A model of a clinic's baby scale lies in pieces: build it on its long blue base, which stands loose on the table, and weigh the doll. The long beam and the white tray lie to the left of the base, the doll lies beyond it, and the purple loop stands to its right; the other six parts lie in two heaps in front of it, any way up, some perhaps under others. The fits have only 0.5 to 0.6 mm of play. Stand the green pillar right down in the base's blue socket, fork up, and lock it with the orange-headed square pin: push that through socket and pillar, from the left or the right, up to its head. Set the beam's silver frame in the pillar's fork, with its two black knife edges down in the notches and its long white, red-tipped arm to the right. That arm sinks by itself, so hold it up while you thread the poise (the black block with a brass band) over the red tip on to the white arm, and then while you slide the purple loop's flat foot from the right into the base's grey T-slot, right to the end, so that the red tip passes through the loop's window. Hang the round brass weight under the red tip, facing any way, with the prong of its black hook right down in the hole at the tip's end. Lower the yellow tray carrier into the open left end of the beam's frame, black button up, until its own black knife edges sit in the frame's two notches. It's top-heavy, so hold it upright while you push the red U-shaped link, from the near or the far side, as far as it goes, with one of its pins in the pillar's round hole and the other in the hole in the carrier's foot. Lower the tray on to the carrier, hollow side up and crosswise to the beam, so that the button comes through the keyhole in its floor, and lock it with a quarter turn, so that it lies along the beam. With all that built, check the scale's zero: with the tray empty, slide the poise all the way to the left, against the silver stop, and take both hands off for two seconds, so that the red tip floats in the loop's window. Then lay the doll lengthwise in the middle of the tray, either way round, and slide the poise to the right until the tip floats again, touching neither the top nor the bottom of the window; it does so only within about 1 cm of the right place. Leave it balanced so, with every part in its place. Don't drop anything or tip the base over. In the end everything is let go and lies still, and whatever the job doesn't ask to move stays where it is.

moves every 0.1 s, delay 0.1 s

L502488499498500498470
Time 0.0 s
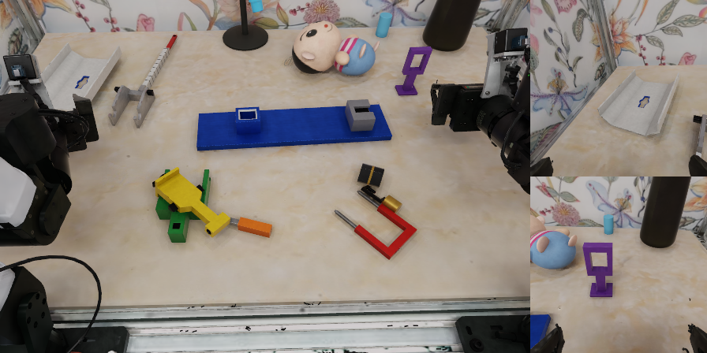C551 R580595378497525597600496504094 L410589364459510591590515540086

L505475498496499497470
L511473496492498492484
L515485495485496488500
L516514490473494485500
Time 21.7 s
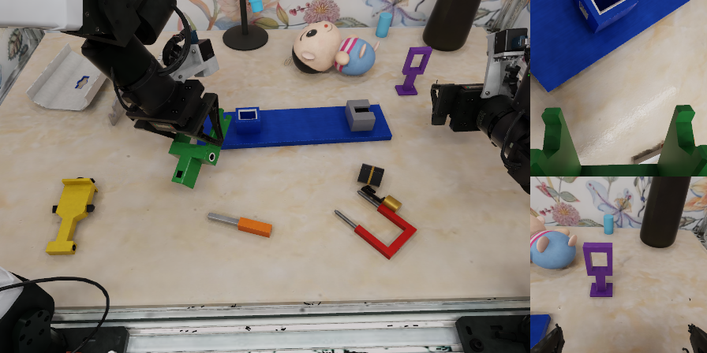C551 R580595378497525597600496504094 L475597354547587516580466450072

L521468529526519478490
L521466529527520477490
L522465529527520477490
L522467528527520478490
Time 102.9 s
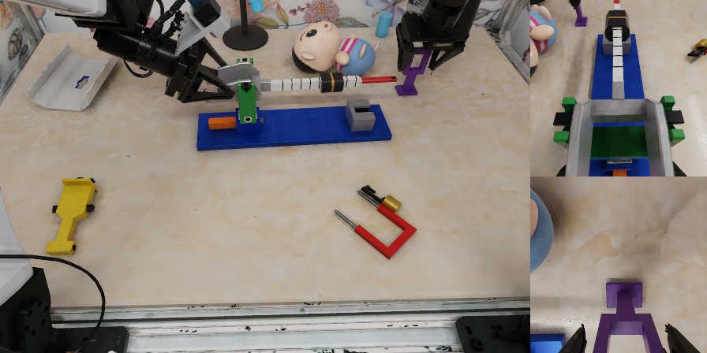C551 R571605408497598520600502506060 L485591378587550505506498400055

R500515500497500499500
R500515499496500499500
R500515499496500499500
R500515499496500500500
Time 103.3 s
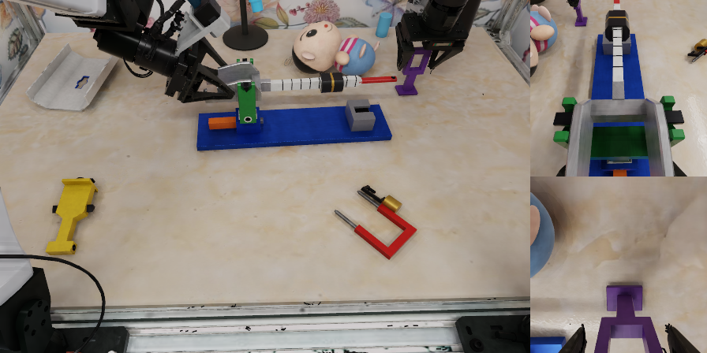C551 R571606409497598521600502506060 L485591378587550505506498400055

R499512500
R499506500
hold
R500498500
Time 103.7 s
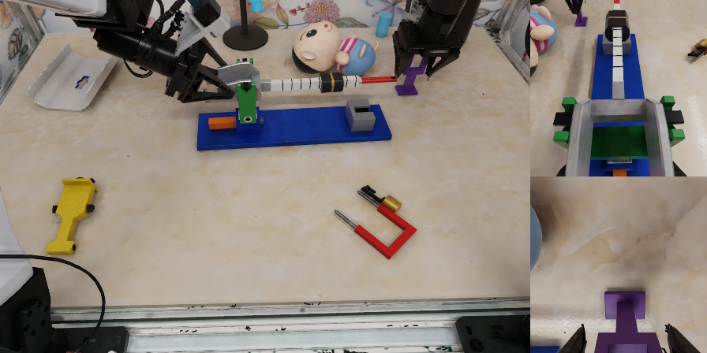C551 R571609408497598518600502506060 L485591378587550505506498400055

hold
hold
hold
R500499500500500500465
R500499500501500500465
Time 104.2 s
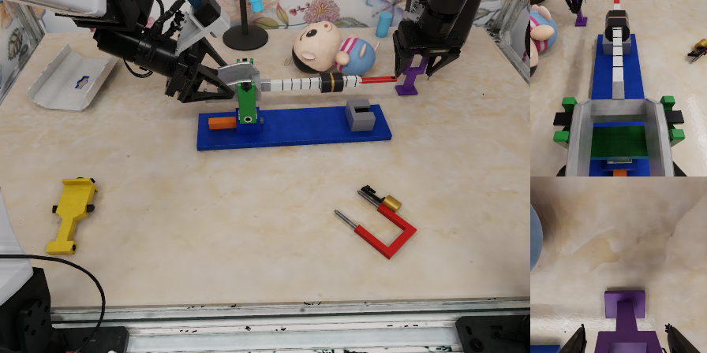C551 R571609408497598518600502506045 L485591378587549505506498400055

R500499500501500500481
R500499500501500500487
R500499499500500500487
R500500499500500500487
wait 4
R500481498500498500490
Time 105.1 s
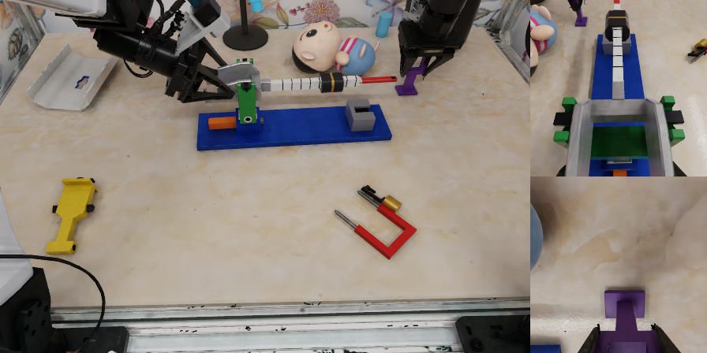C551 R571609408497598518600502506040 L485591378587549505506498400055

R499463497500496500490
R498458495500489500490
R497462492501482500490
R497479484499477500490
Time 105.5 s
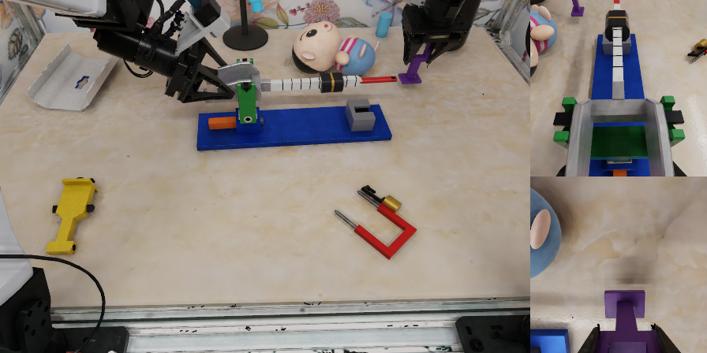C551 R571601409496598519599501512040 L485591378587549505506498400055

R496485481498473500490
R495486483500471500490
R495487486501470501490
R495489487502470501490
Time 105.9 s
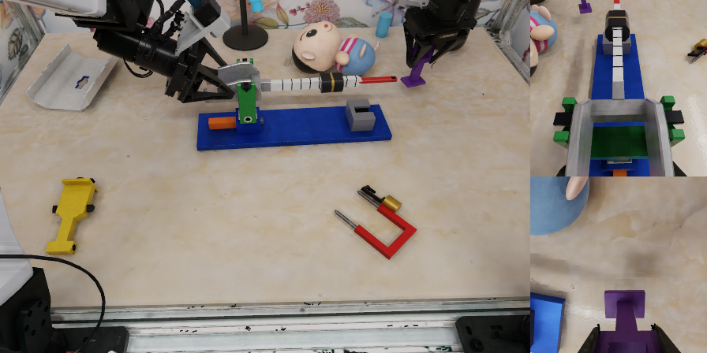C551 R570600402493599513593501536040 L485591378587549505506498400055

R495490490503470502490
R495491491504470502490
R495491492504470503490
R495491491504470503490
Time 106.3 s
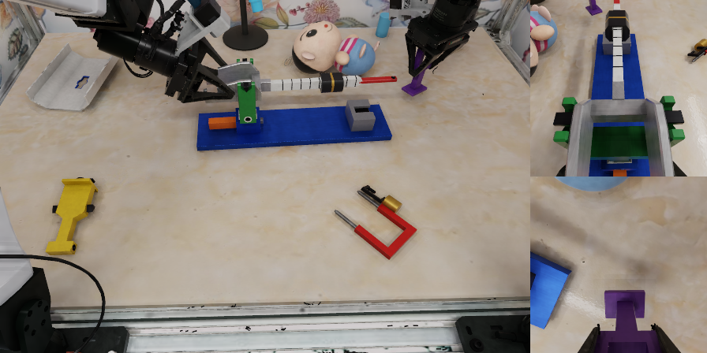C551 R569601397490599510580502560040 L485591378587549505506498400055

R494491492504470503490
R493492491504470503490
R492493491504469503490
R492493490504469503490
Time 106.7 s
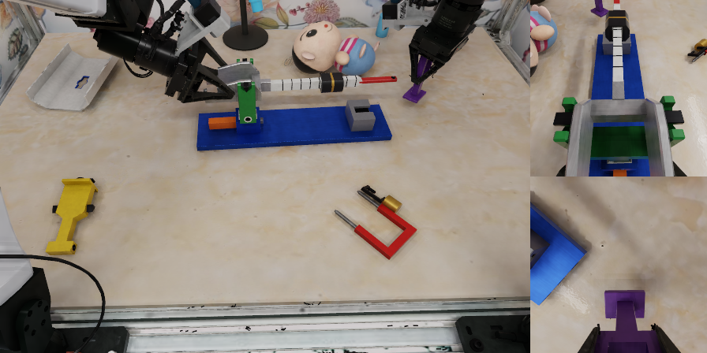C551 R568601393487599506561503579040 L485591378587549505506498400055

R491493490503469503490
R490493489503470503490
R489493489503470503490
R489494486502470503490
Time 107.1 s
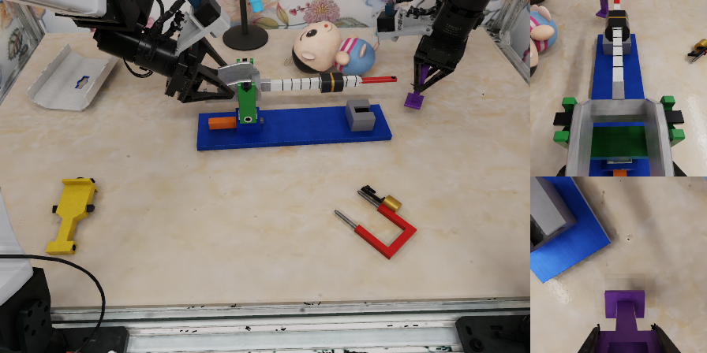C551 R568603389485599502538504592040 L485591378587549505506498400055

R488493487503469503490
R484494487502469503490
R480494486502468503490
R477493489502475503490
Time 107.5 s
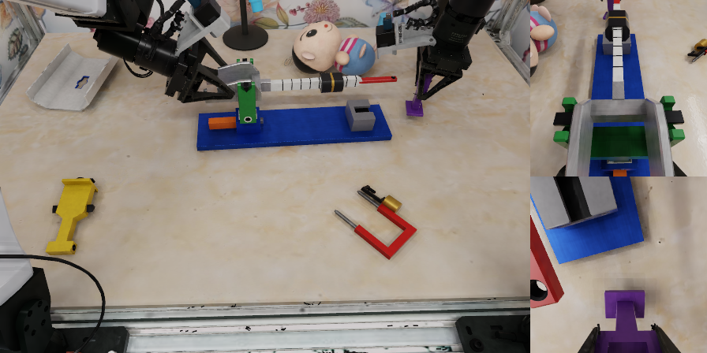C551 R565604384485599498509503600040 L485591378587549505506498400055

R477493491501483503490
R479491495502489503490
R482491497501493503490
R484491497501494503490
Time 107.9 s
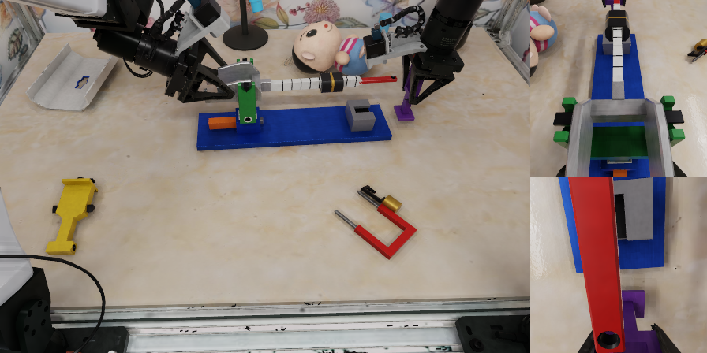C551 R561604383485599497499503600040 L485591378587549505506498400055

R484492497501495503490
R484492497501496503490
R484492497501496503490
R487492497501497503490
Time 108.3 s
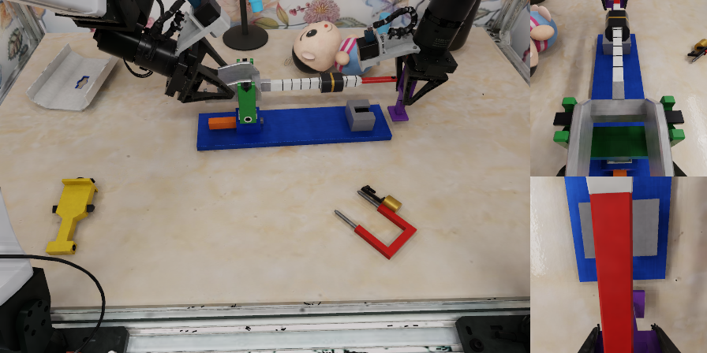C551 R558604383485599497496503600040 L485591378587549505506498400055

R491492497500498503490
R493491498500498503490
R494491498500498503490
R493491498500498503490
R493491498500498503490
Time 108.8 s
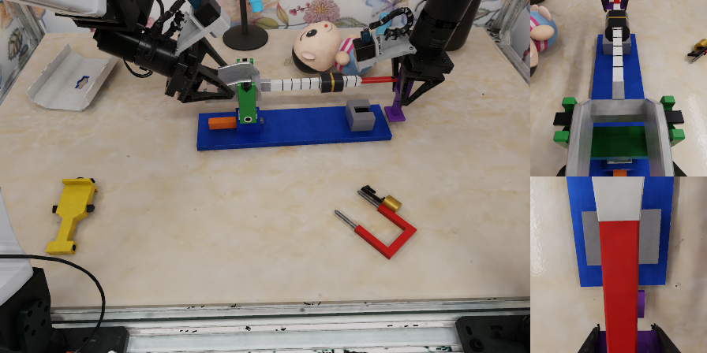C551 R557604382485599497495503600040 L485591378587549505506498400055

R494491498500499503490
R495492499
R497493500
R498496500
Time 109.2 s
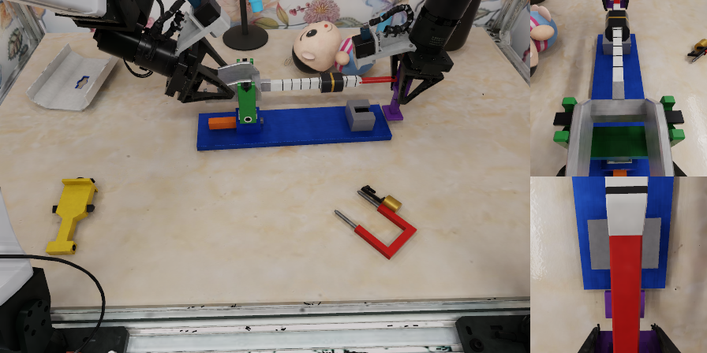C551 R556602382483598497494502600040 L485591378587549505506498400055

hold
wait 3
R496501500
R493501500
R491501500
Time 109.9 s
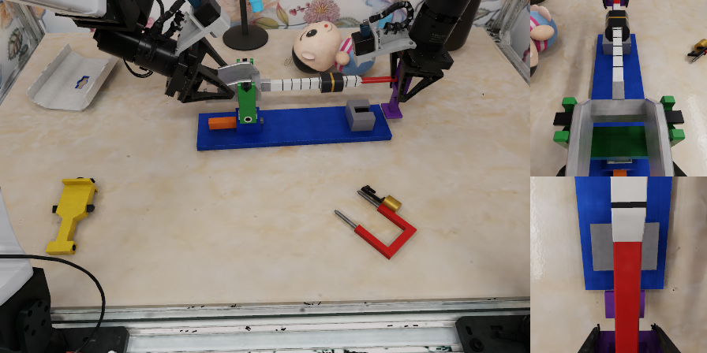C551 R555601382482598496493502600040 L485591378587549505506498400055

R491501500
R492501501
R492501501
R492501502501502500490
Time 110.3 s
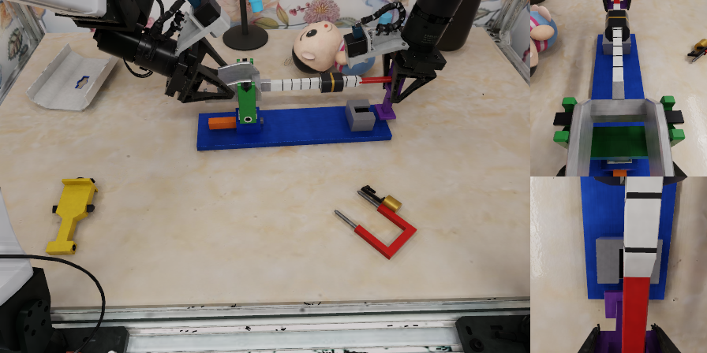C551 R552601381482598496491502600040 L485591378587549505506498400055

R495502502
R498502503
R500502503
R501502503
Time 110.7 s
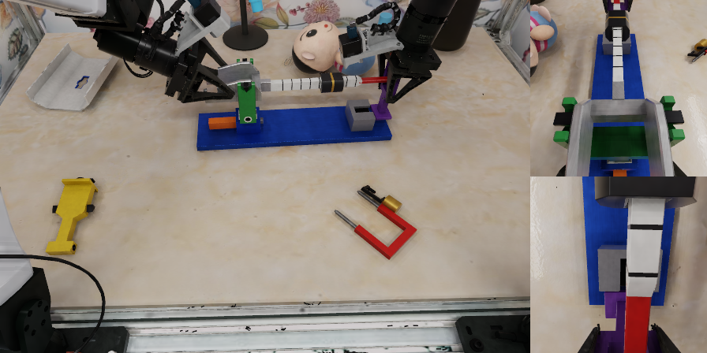C551 R550601381482598496491502600040 L485591378587549505506498400055

R501502503
R501502503
R501502503
R501502502
R501502501
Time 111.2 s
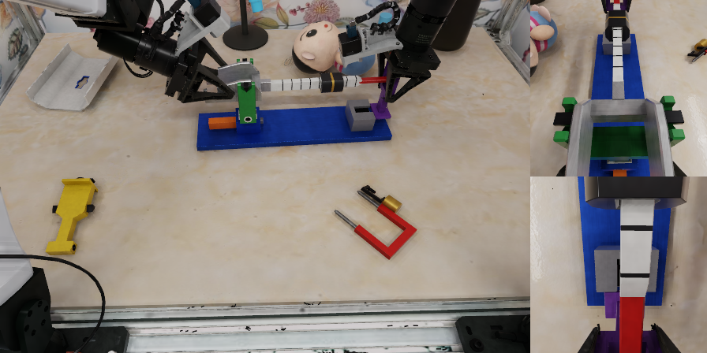C551 R550601381482598497492501600040 L485591378587549505506498400055

R501502500
R501502500
R501502499
R501502499
R501502499
R501502499
R501502499
R501502499
R501502499
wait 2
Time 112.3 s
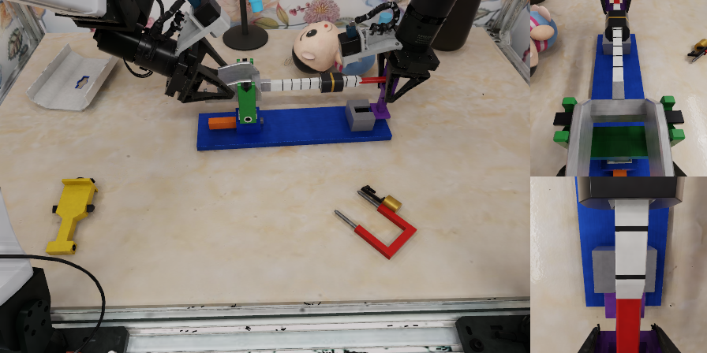C551 R550602381482598497493502600040 L485591378587549505506498400055

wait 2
R497500500
R494500500
R492500500499500500490
R492500500
R494500501
R495500501
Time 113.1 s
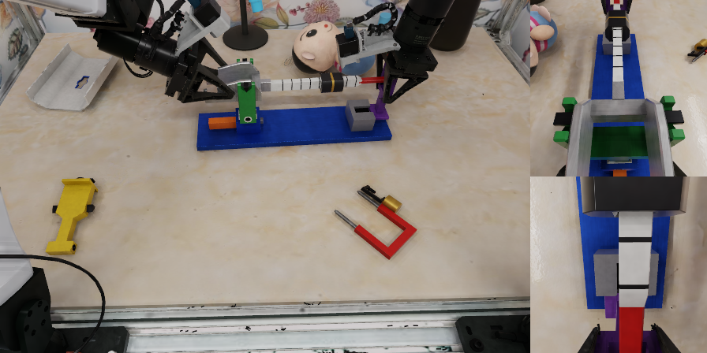C551 R549602381482598497493502600040 L485591378587549505506498400055

R495500501
R495500501
R495500501
R495501501
R496501501
R496501501
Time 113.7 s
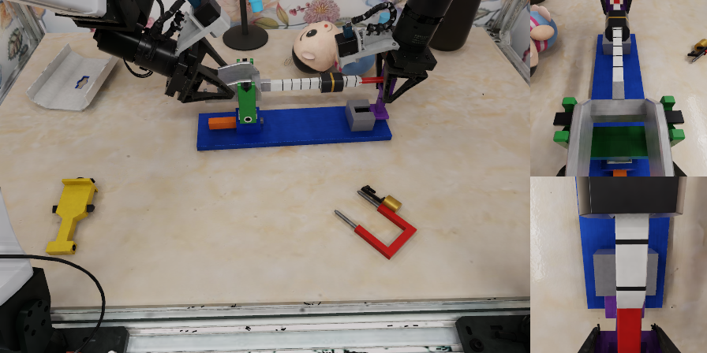C551 R549602381483599497494502600040 L485591378587549505506498400055

R496500500
R497500500
hold
hold
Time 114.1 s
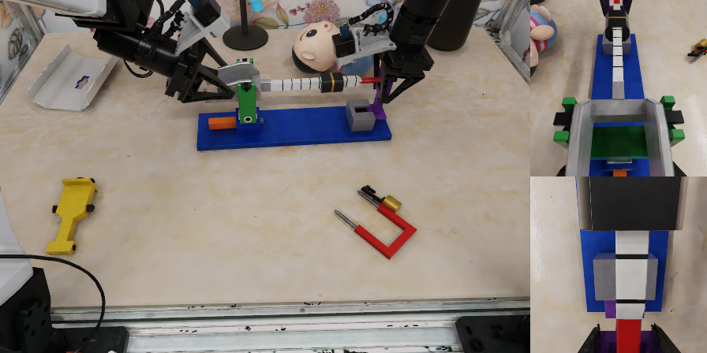C551 R548602381483598497493502600040 L485591378587549505506498400055

hold
R496500500500500502490
R491501500500499504490
R488500499500499504490
R487500499500499503490
R488500499
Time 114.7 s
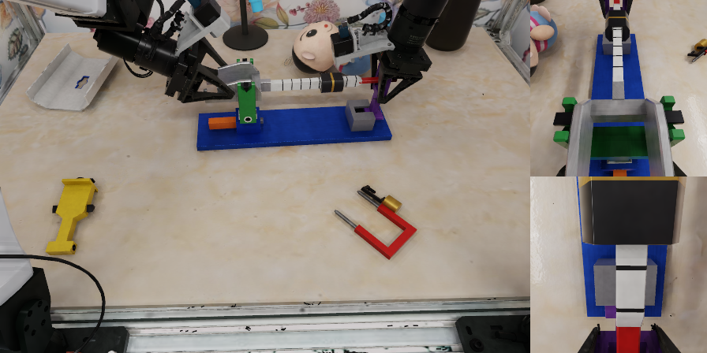C551 R546602381480598496492502600040 L485591378587549505506498400055

R489500499
R488500499
R486500499
R486500499
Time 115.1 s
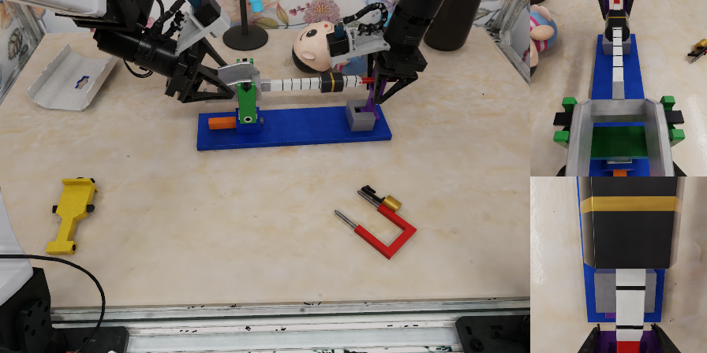C551 R544602381480598496493502600040 L485591378587549505506498400055

R488500499
R490500500
R492500500
R493500500
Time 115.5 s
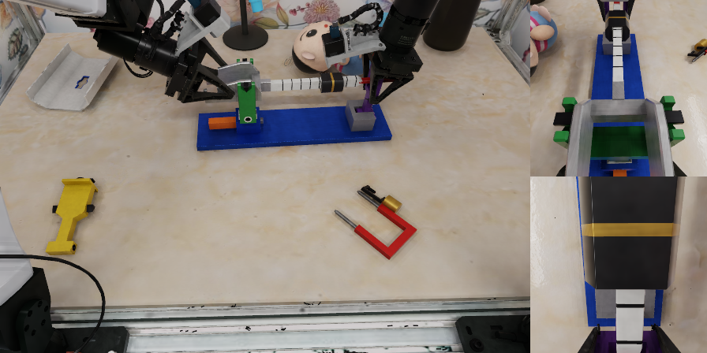C551 R543602381481598496493502600040 L485591378587549505506498400055

R493500500
R494500500
R494500500
R495500500
R496500500
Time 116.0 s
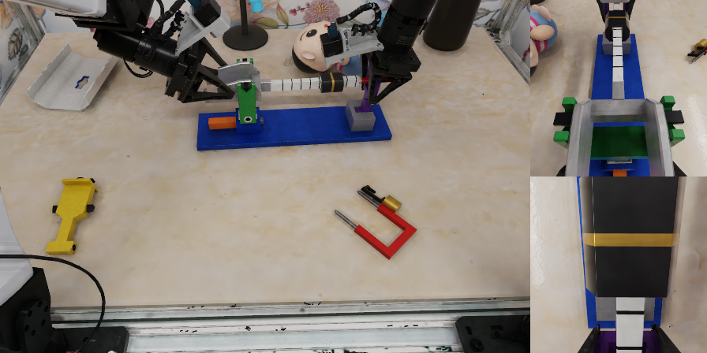C551 R542602381481598496492502600040 L485591378587549505506498400055

R496500500
R496500500
R497500500
R497500500
R497500500
R497500500
R498500500
R498500500
R498500500
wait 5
R499500499500500501520 L499499499500499504490
R499500499500500500520 L499498499500499508490
R504501499500501498515 L498499500500498508490
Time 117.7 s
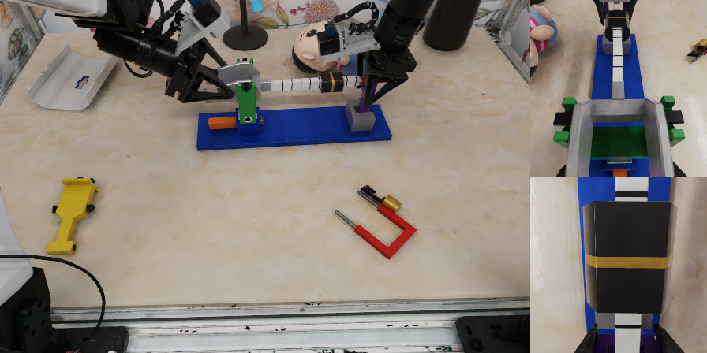C551 R537601381474596496490501599058 L485591378587550505507498400055

R516502500500502494500 L498498499500499507490
R520503501500503492500 L498498499500499506490
R518503501500503492500 L498498499500499505490
R517503500500502493500 L498498499500499505490
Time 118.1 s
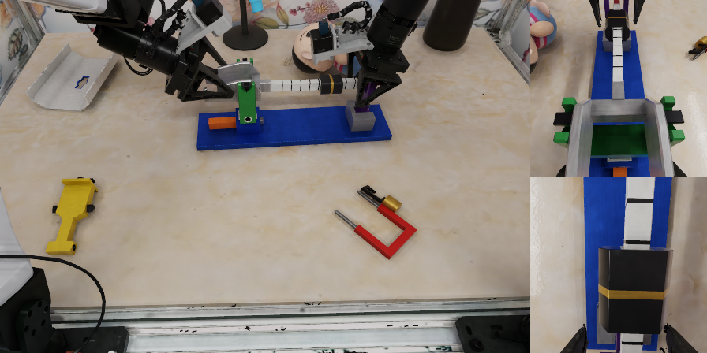C551 R537601381474596496490501599058 L485591378585552505507498400055

R514502499500502494500 L498499499500499504490
R510501498499501496500 L499499499500499503490
R505499498 L499499500
R501498499
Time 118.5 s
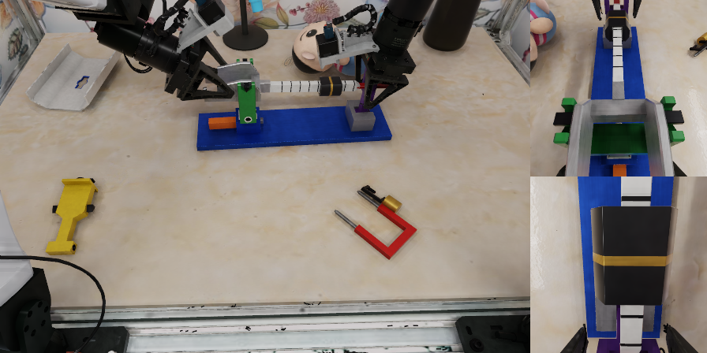C551 R541602381479598496492502600058 L484591378583555505507498400055

R499498500
R499498501
R498498501
R498498501
R498498501
R499498501
R498498501
R498498501
R498498501
R499498501501500500529 L500500500500500500514
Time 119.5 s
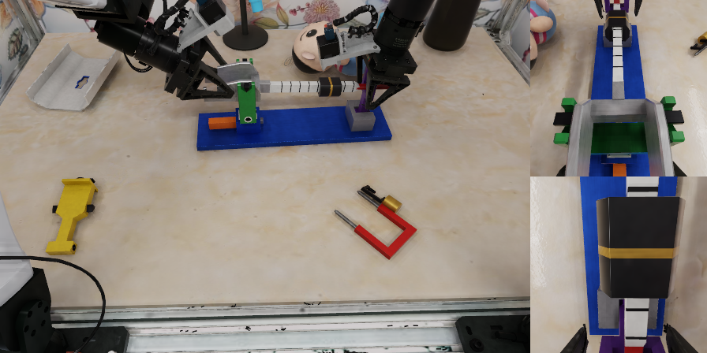C551 R541602380480598495492503600058 L484591378583555505508498400055

R499498501501500500529 L500500500500500500514
R499498501501500500516 L500500500500500500511
R499498501 L503496499500501497500
R504485501 L489485498500501496500
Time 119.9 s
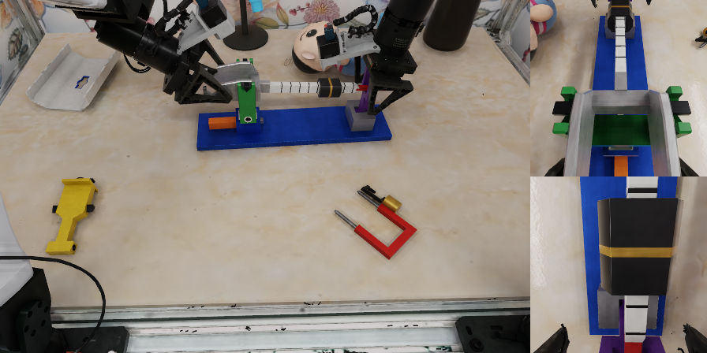C551 R541602380480598495492503600087 L483592378581559506509499400068

R509471501500500499500 L473475497500501496500
R511459500 L466463496501500496500
R514455496 L465452496502499496500
R514459489496500498500 L470453486502494496500
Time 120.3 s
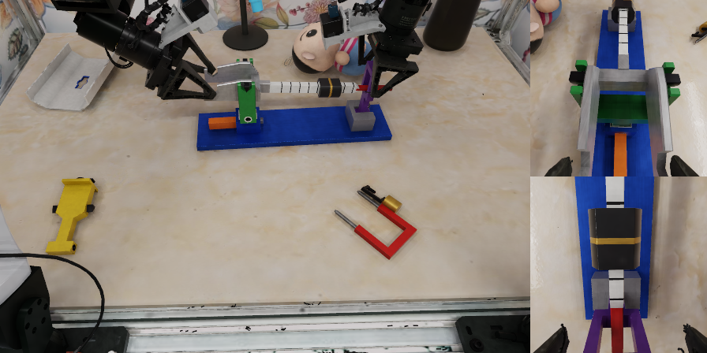C551 R542590384478598500493498600087 L473588378580560508512496401068

R513463484494500497500 L474457478502490497500
R509476476493502497500 L473467472501485497500
R507489470492505496500 L471476472499480498500
R506504459492511495500 L471485478499478499500
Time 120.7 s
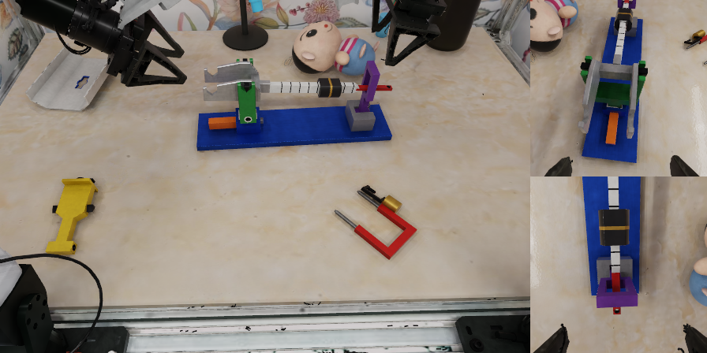C551 R544579380478598499495500600087 L465577369579559518525497403068

R505506454494516494500 L472489484500478501500
R502504461498516495500 L478490492501482501500
R498505468501517496500 L479491494502483501500
R499511470502519495500 L478493493502482501500
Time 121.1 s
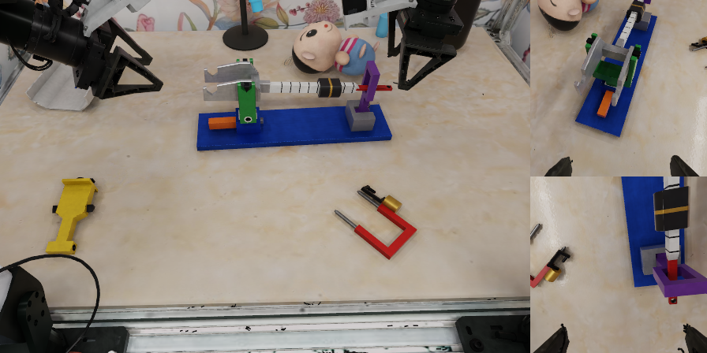C551 R546579365482598496510506599087 L457575363572561532543495410068

R500516470500519495500 L478494491501483501500
R499516469501520495500 L478492490502482501500
R499516469502521495500 L477491491502482501500
R499516468501520495500 L478494490502483501500
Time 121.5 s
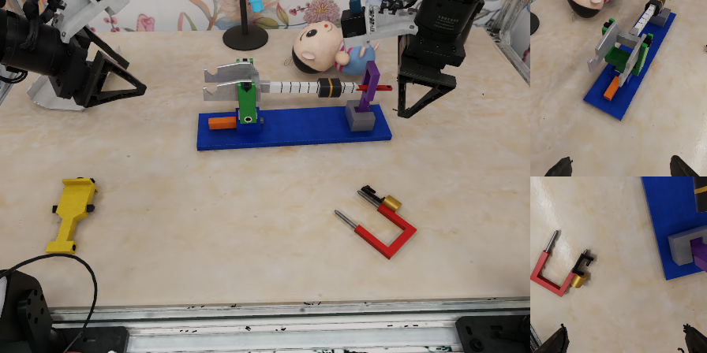C551 R546584352486599496528507596087 L451574358565563543558495419068

R499516468501520495500 L477493490502482501500
R499517468501521495500 L477494490501482502500
R500518468501521495500 L477494490501483502500
R500519467501522495500 L477494489501483502500
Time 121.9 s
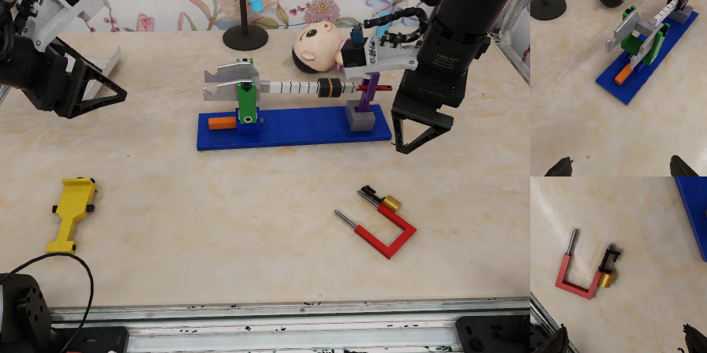C551 R545588339490599497544507589087 L444572353555564554572497430068

R500519467501522495500 L477496486500482501500
R500520468501522495500 L478498485499482501500
R500520471501520495500 L484498491499488500500
R501520476501518496500 L491500497499493500500
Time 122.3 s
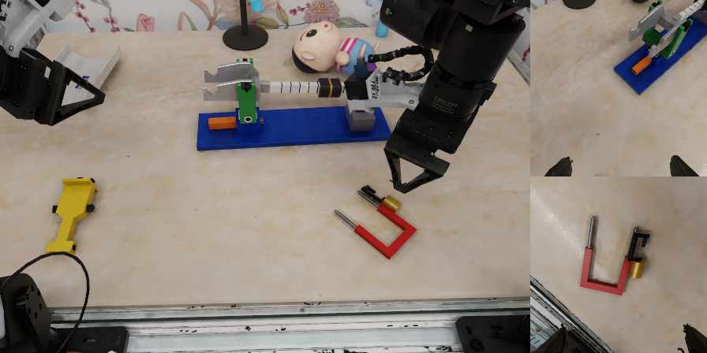C551 R545592327493600497560506580087 L438570348544565562582499443068

R501519481501516496500 L495502500499497500500
R501517485502514496500 L497501501
R501513491502511497500 L498501502
R501514495502507498500 L498500502
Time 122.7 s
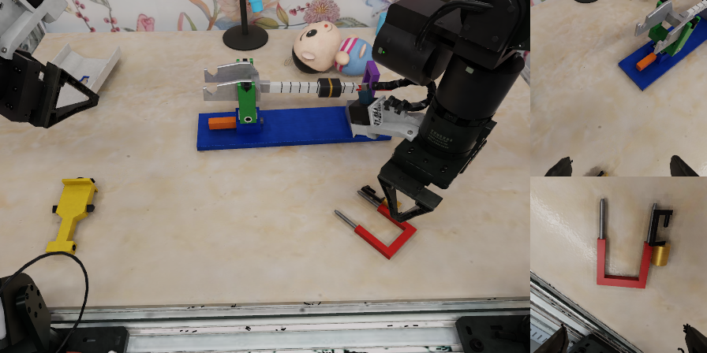C551 R544596320495600497570506571087 L438571348543566562583498445068

R502514499502505498500 L498500502
R502516500502503498500 L498500503
R501515501502502498500 L499499503
R501515501502501498500 L499498503
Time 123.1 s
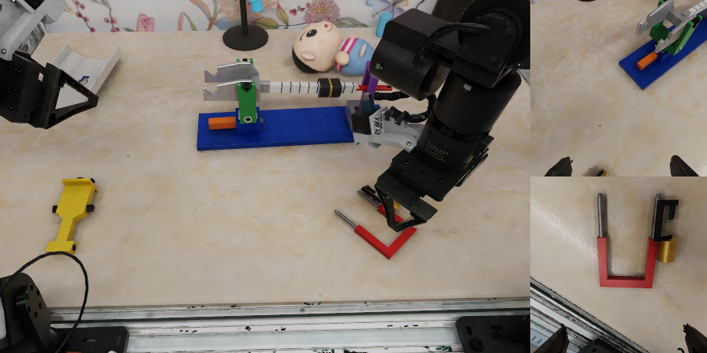C551 R545599319495600497573506568087 L437571348542566562584498445068

R501514501502500498500 L499498502
R501513501502500498500
R501511501502500498500
R502509501502500497500
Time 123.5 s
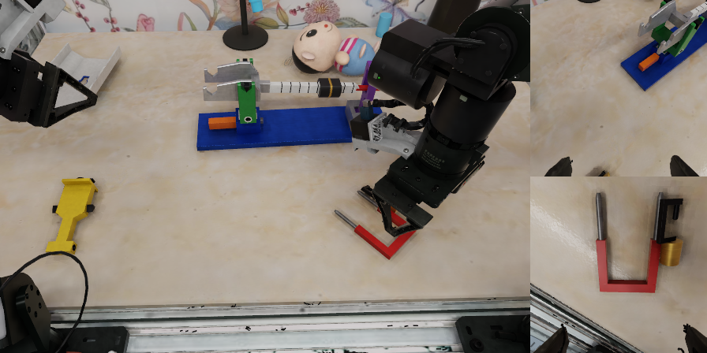C551 R544601319495600498574506567087 L437571348542565563584498446068

R502508501502499497500
R503507501501499497500
R503507501501499497500
R504507501501499497500
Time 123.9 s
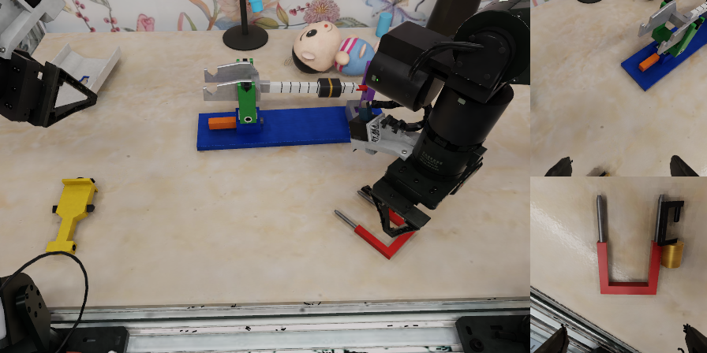C551 R544601319495600498574505567087 L437571348542565563584498446068

R503506501
R502505501
R501503501
hold
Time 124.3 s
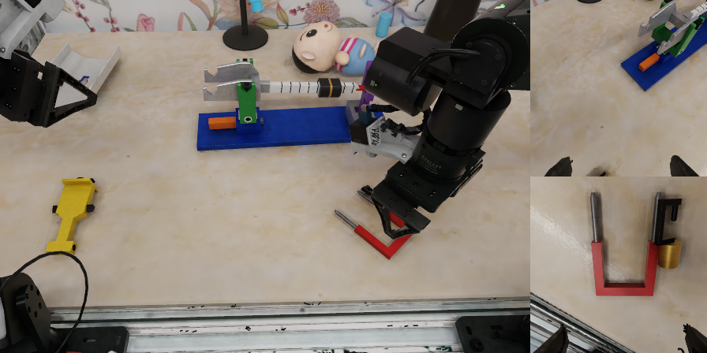C551 R545603319497600499574503567087 L437571348542565563584498446068

hold
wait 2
R500513499
R500523499
R499529499
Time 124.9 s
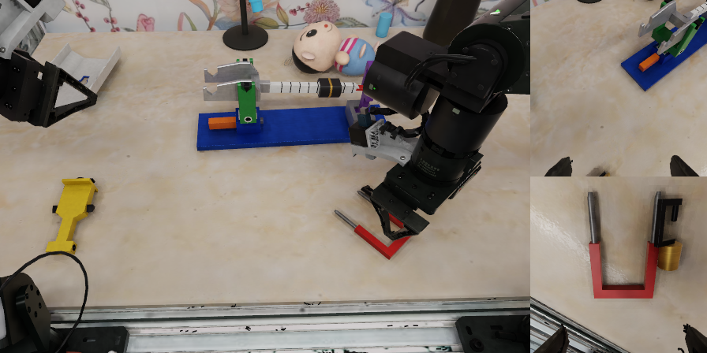C551 R546608318499600498574502567087 L437571348542565563584498446068

R496519502
R494514505502500503500
R494512506503501503500
R496514504
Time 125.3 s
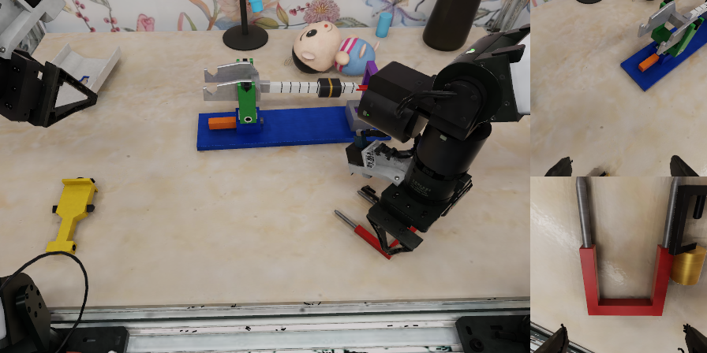C551 R546613318498600498574502568087 L437571348542565563584498445068

R497513503
R496510503
R496508503
R497508503
